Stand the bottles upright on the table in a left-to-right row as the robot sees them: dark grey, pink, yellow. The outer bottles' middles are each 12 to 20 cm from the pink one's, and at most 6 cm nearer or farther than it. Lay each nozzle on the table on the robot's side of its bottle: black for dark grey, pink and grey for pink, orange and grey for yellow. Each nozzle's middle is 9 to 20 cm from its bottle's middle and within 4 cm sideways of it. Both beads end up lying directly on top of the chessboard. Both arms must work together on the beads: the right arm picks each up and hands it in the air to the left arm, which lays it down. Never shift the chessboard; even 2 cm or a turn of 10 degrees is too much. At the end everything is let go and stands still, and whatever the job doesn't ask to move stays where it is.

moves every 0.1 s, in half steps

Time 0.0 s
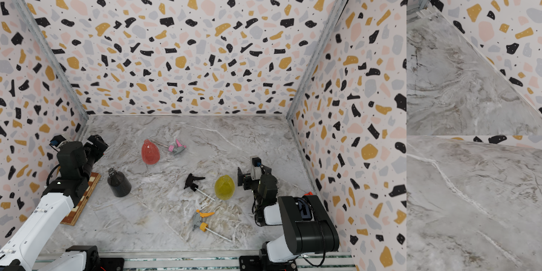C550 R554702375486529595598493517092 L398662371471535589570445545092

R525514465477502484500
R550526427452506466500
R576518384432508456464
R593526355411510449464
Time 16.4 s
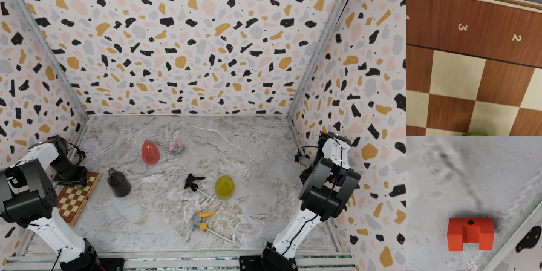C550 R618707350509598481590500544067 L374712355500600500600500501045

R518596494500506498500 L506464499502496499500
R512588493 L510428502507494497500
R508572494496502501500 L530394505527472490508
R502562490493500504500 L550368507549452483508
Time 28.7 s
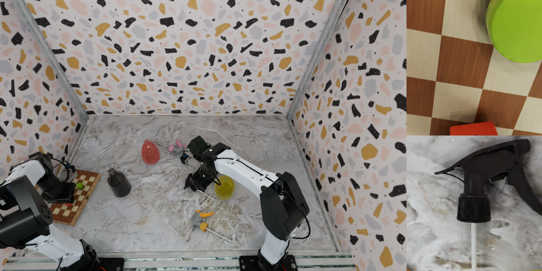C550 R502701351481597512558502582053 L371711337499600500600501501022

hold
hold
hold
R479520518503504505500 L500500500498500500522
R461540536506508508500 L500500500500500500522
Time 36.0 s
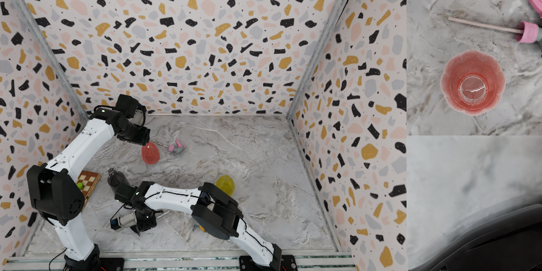C550 R448722315480597487459503591033 L440674390511589545597502474060

R500498502500500500505
hold
hold
hold
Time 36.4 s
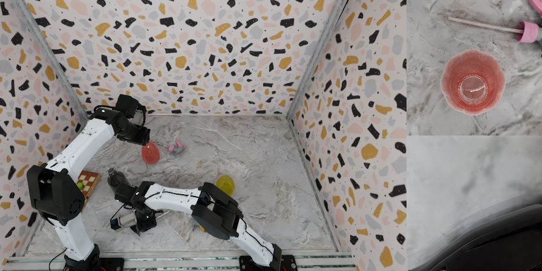C550 R448722315480597487459503591037 L440674390511589545597502474060

hold
R500498500500500500508 L501516521505500497500
R500498500500500500508 L501534541509498496500
R500498500500500498505 L504562554507498497500
R502498499 L506588555
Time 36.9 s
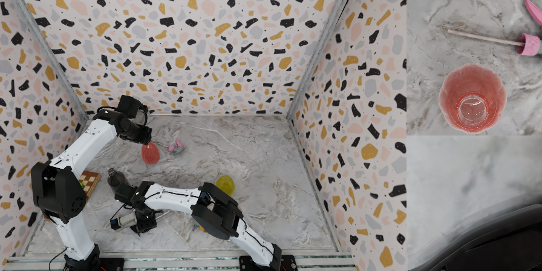C550 R448722315480597487460503591045 L442678394511587547597502474060

R508464502 L504588544
R515430506500502498500 L501574533500498500500
R552396506502520500507 L497550522500498500500
R590374502504538501507 L494538515
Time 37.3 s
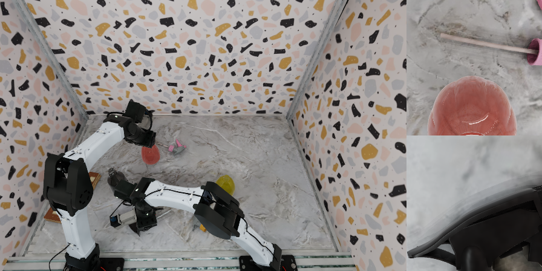C550 R451716316481597487463505593050 L443689398511588546597502474060

R637376493504556501500 L492538506496498501500
R658390491506566501500 L490544498494498501500
R671424490504574499500 L491546496491498502500
R676448491505578497500 L490546491491498502500
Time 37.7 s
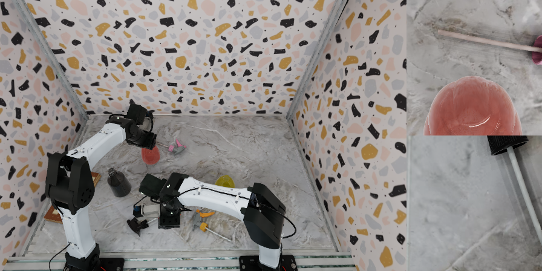C550 R473701313479598493487504599051 L443692398510589544597502474060

R680462492505586495500 L491538494493500503460
R686464494505592495500 L491530494494500501460
R662470502509588504500 L490524498496500501470
R640480508512580511500 L489540485487500501481
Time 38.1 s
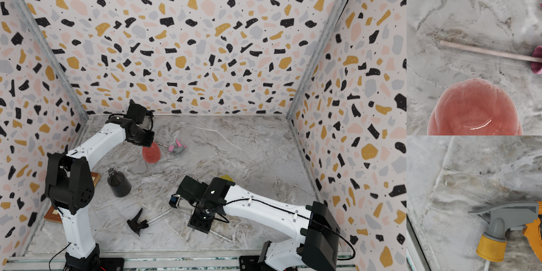C550 R503694311479598505532502595051 L443691400511588547597502474029

R582514509510554510500 L496492481489500502472
R533542508504530509500 L505438479494502501472
R509542506501512502500 L545424447494516501472
R505526503502506500500 L586416419496528499490
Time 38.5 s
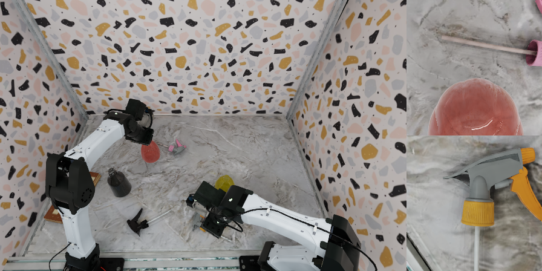C550 R512699311480598508546503589051 L444686397511589543596502473029

R501506506504504501500 L622434399500536498490
R501502506505504503500 L643436396509540496490
R501502506505504503500 L641446397514540493490
R501500504505504503500 L632462399512538493490
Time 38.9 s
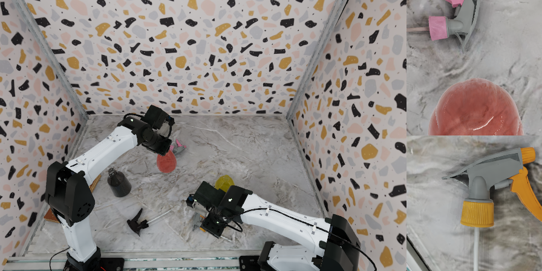C550 R512700311480598507546503589051 L468681380520590539587502451028

R501502504505504503500 L633478403512540493490
R501502504505504503500 L639486407513542489490
R501500504 L608508431513534489490
R499494504 L576526454513526489490
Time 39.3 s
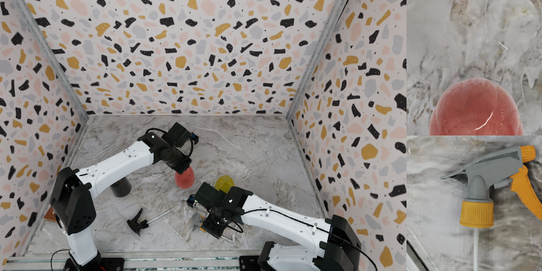C550 R512700311479597508547503588051 L488686364529590533574501433028

R497494503 L532530479508512492490
L501524494505502495490
L502500500508498494490
L500498500505498497490
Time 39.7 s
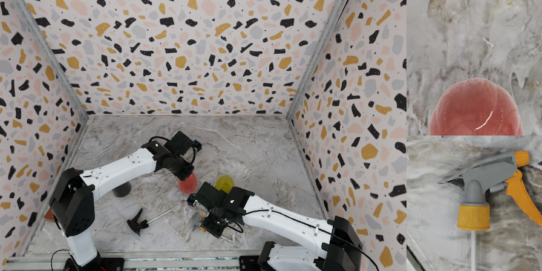C550 R512700312478597510548502588051 L490691362531589533572501431028

hold
hold
hold
hold
hold
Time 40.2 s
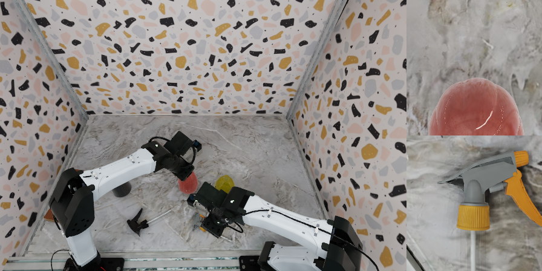C550 R512700312478597510548502588052 L490691362531589534572501431028

L497498497
L496498499
hold
hold
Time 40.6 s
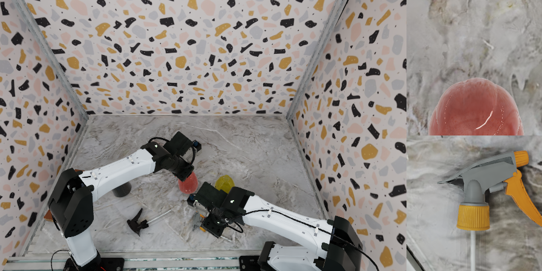C550 R512700312478597510548502588052 L490691362531589534572501431028

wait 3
R477522509503502505500 L498500500500500500529
R453542518506504510500 L498500500500500500529
R448572523504506509500 L497500497500500502525
R447588525504506507500 L500494498
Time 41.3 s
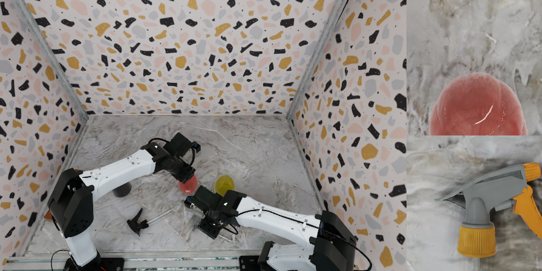C550 R509708313478597510549502587052 L489692362530589534573502431055

R460580522505504505500 L497460495
R467564517503502505500 L492428492
R477542511503500505500 L458390484501496496505
R488532506502500500500 L431362480503492495505
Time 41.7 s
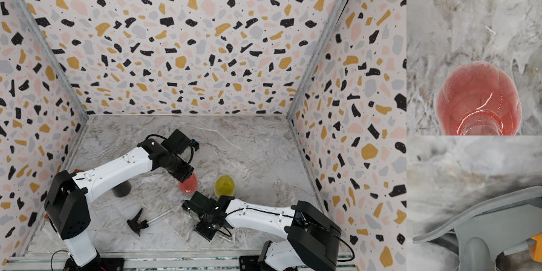C550 R506718314480597510550502587052 L487687360528590532573502431057

R503532497499500496500 L390372470503484495500
R512534493496500491500 L362392468500476498500
R510526492496500493467 L345432458496470501500
R505514495497500495467 L339466451490468506500
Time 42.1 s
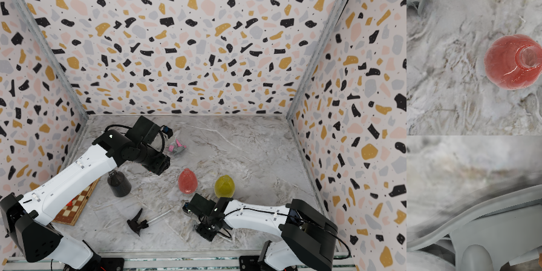C550 R507722313481598509550502587034 L464665356526587541582502443060

R505512497499500496481 L338494448488462506500
R505514495497500495489 L339498452489458504500
R510468500497500495471 L344496466498452500500
R514424503499502498471 L349488479505448497500
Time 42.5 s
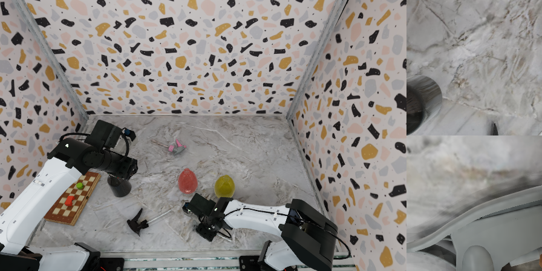C550 R508721313482598508550502587031 L436663349514589544594502466060

R549416528501518504471 L362498493509448498500
R579420551507534514490 L370508503509450498500
R591478552507538512490 L418532516504468499500
R577532532503530503490 L462544532504486499500
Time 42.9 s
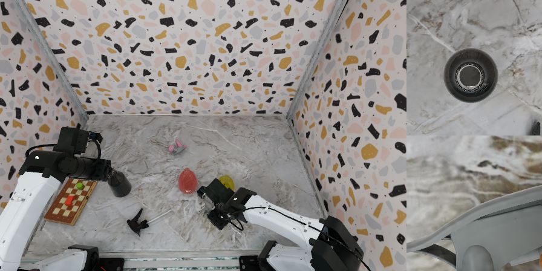C550 R519712321479596517566501575031 L416666346502588547600502493060

R549560501495512495490 L496534528502498499500
R526552494495504495490 L502518517500502498500
R503522503 L505502513
R494506509 L505498513
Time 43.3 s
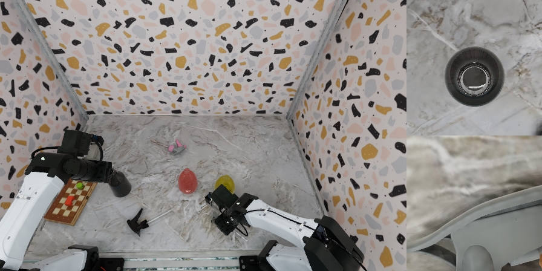C550 R525720319484598513569502573031 L415670347501589546600502493060

R491496512505500505490 L505498513
R491496510 L505498513
R494496507 L505498513
R497496505 L505498513
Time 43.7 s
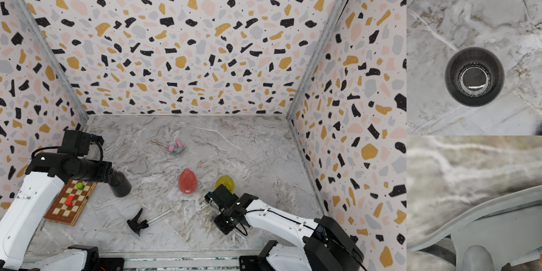C550 R524720319483597514569502573031 L415670347501589546600502493060

R497496505 L506498512
R497498503 L504498509
R497498503 L503496507
L503496503
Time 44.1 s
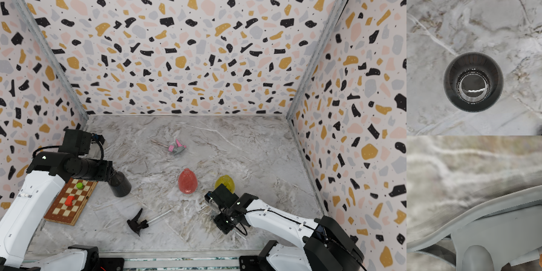C550 R524720320482597515569501573031 L416670348502589546600502492060

hold
hold
hold
R500498500500500500519 L498512524506498499500
R500498500500500500519 L497526547511496498500
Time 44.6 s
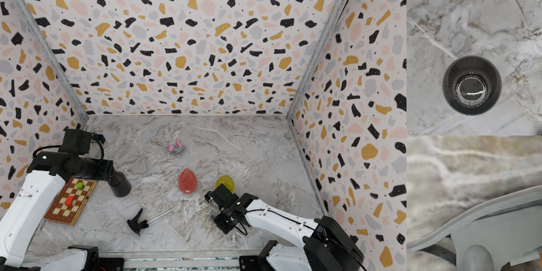C550 R524720320482597515569501573039 L416670350502588548600501492060

R502500499498500500517 L497554557508496500500
R503500497 L498574555
R505464495499498498500 L496570542
R506428491 L496556534502498500500
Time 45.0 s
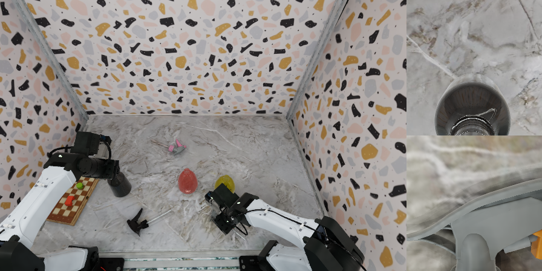C550 R524718320483597515569501573048 L416681356502588548600501493060

R490382518501496504500 L495540521500498500500
R475354546506496510500 L495534511498498501500
R465352564506494512500 L496534499494498501500
R462362567502490509500 L496536491492498500500
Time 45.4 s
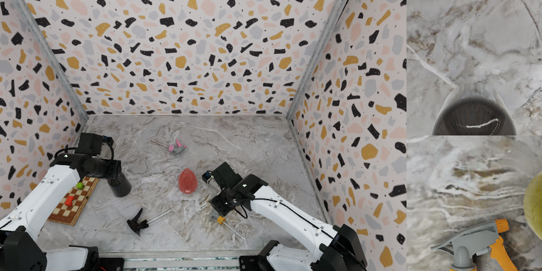C550 R519697329475594523569501573048 L416685359502588548600501493060

R452382575503486507500 L496528491492498500460
R443392585504486509500 L496522491494498501460
R424412606509480512500 L496516493496498501471
R410428623515474516500 L496514493496498501486
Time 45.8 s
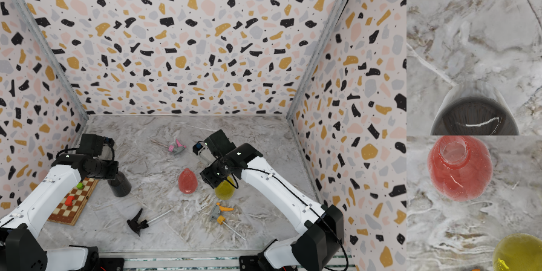C550 R507676349467590528564500577048 L416687358502589546600501493028

R400462639517474516500 L500476490496498501473
R398488649521474517500 L505438487496498501473
R397516651525476518500 L559426495502516500473
R397534651528476519500 L612430505508534500490
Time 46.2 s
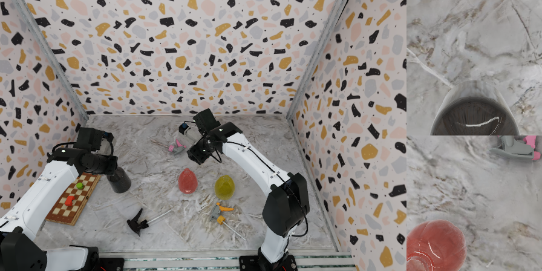C550 R494677373459586531556497582048 L420678360504587548599502488028

R402556641530476519500 L656472499504550499490
R404572638532476520500 L665498495502556499490
R418584625529482517500 L626526498500544498490
R424586618527488515500 L589540504505532497490
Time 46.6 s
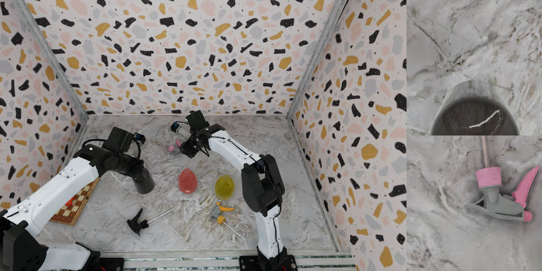C550 R483695391453581535549491587048 L445679358519588545592501460028

R435572586516492510500 L541546501502514499490
R442558556508492508500 L509554490495502503490
R458526531504494507500 L500536492
R467502517504494507500 L501516496
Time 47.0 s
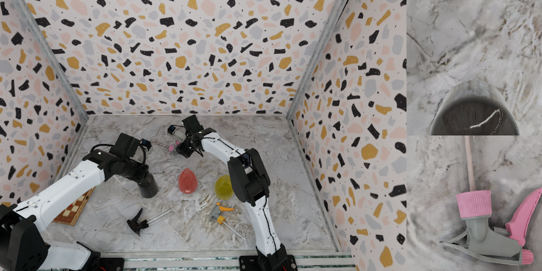C550 R478706399452580536548489587048 L447686358519589542590501457028

R475492509504496507500 L504504501
R478492507504496507500 L504504499
R481496504503496507500 L503504497
R481498502501496506500 L503504497
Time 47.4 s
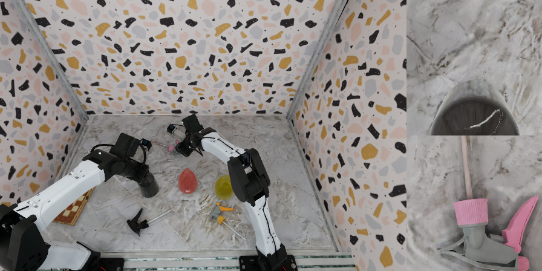C550 R477705400451579537548488587048 L447686358520588543590501457028

R483498502 L503504497
R487502501 L500504498
R492504500
R495504497
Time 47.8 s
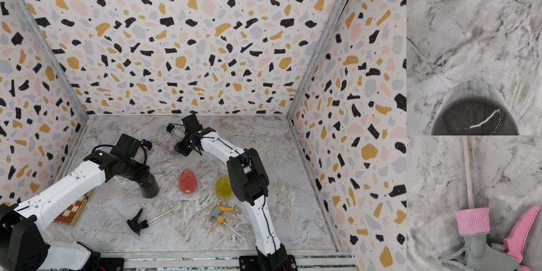C550 R476705401449578537547489588048 L448687357520589542590500457028

R497502497
hold
hold
hold
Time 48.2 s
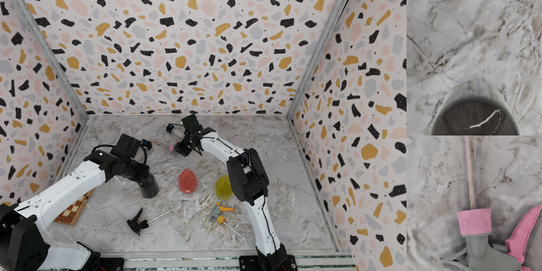C550 R475705401449578537547489588048 L448687357519589542590501457028

hold
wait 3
R482520506499500498500 L500500500500500500529
R465542510 L500500500500500500529
R452564522497500495500 L499500498500500502525
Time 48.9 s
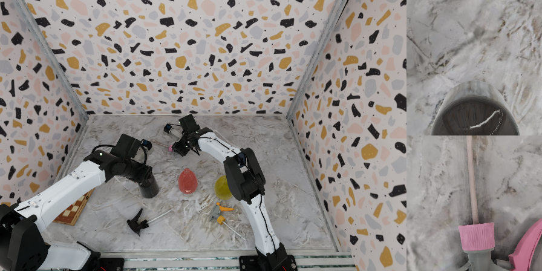C550 R471708402448578536546490588048 L448687358519588543590501457055

R451580526497500495500 L499502496
R462566532 L496472491
R477550530 L494444488496500501500
R488528524 L484396482498498501515
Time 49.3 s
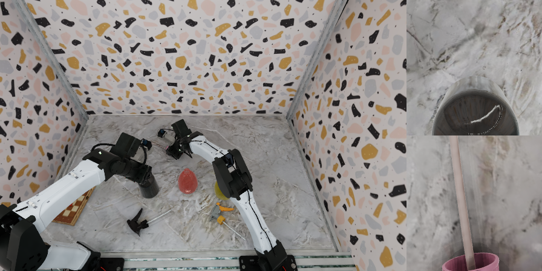C550 R464719406448578534544491589048 L447683357518589542590501457058

R494520517 L474358478500496500515
R500518508499504496500 L433382460500484500508
R505522505497504493500 L395418441498474500500
R508526502497504493500 L373480436498464501500
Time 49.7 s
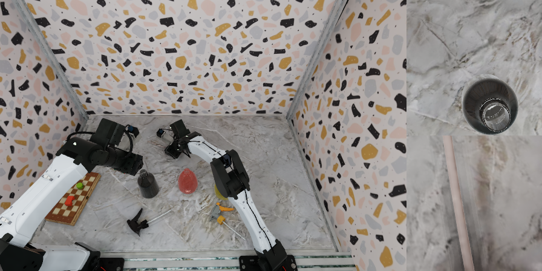C550 R462721408448578535545490589048 L439665355516586548594501465069

R513530499496504493500 L382516442498464500500
R513528497496504493470 L424552456496476501500
R513528497496504493470 L456562476496486501500
R513528495496504493483 L484540488496496499500
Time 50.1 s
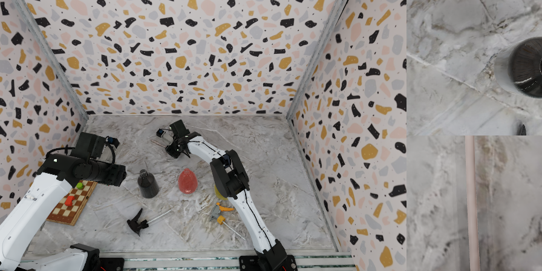C550 R462721408448578535545490589030 L426673347509588546597502478069

R513528495496504493489 L492518492498498500500
R521474497497500495471 L495496497
R530420497500496498471 L497492497
R555376467500478498471 L497492497
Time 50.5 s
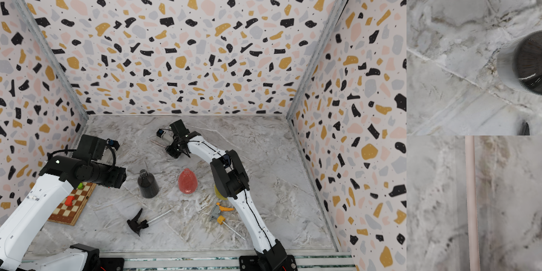C550 R463721407449580533543491590030 L426674346508589545598502478069

R574334437502460500490 L497494497
R592302414507448506490 L497494497
R597294399508440508490 L497492497
R595332366506432508490 L497494497
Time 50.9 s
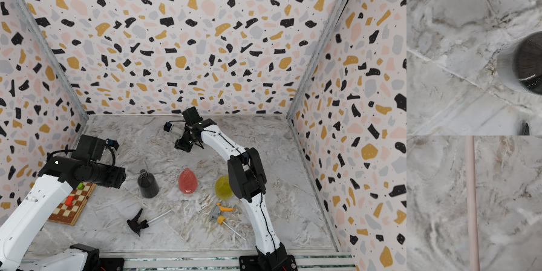C550 R476696397443579523525490596030 L425674346509588546598502478069

R590376334501426506490 L499496498
R583424300497422503490
R576442288499420506490
R571454289500424508490
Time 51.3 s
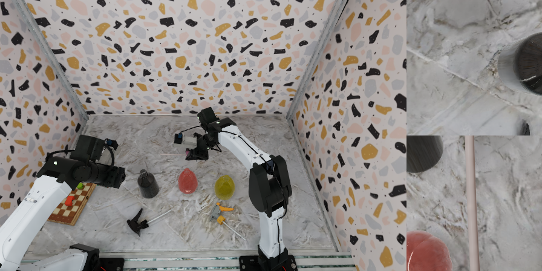C550 R489686370439579501491492599030 L425673346508588547598502479069

R568456296502428511490
R560466313509434514490
R552476327515436516490
R526516342515438516490
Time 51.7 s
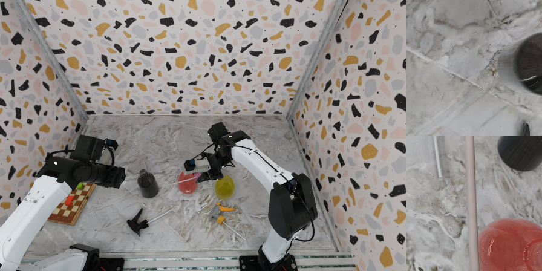C550 R499685344439578485462488592030 L425673346508588547598502479069

R504552357515438514490
R470600390509438512490
R449626429509438512490
R450626466507450512490
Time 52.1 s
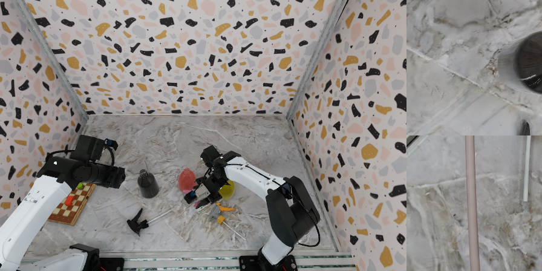C550 R496703327447578468436487576030 L425674346508588546598502479069

R462622479504460511490
R487584478497478505490
R502552476491492502490
R505518479493498504490
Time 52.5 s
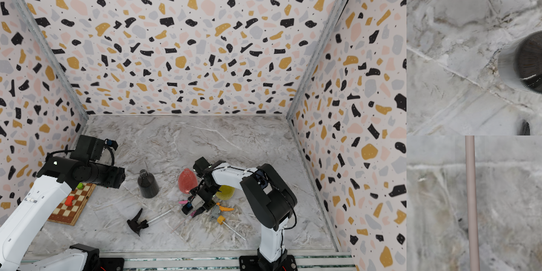C550 R494719326451578462428489568030 L425674346508588546598502479069

R505502479493498504490
R505494481493498504490
R505492481491498504490
R505492479491498502490
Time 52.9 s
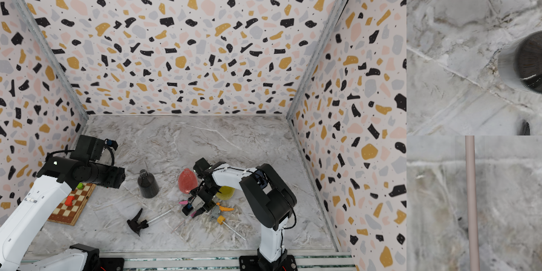C550 R494720326451578462428488568030 L425674346508588546598502479069

R505492479491498502490
R507492479491498502490
R506492483494498501490
R505492487
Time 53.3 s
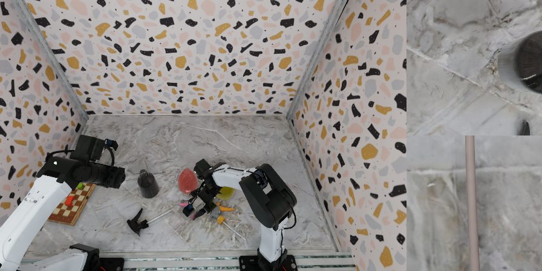C550 R494720324450577459428490568030 L425674346508588546598502479069

R503492495
R500492498
R500492500
R500492502
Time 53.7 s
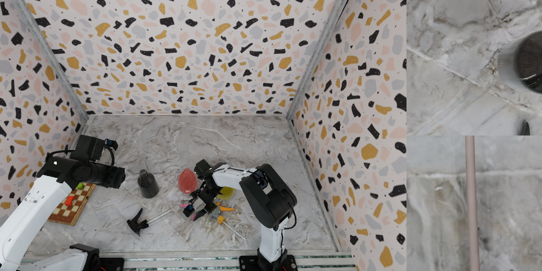C550 R494719323451576458427491568030 L425674346508588546598502479069

R498494501
hold
hold
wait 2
R500502502500502500519
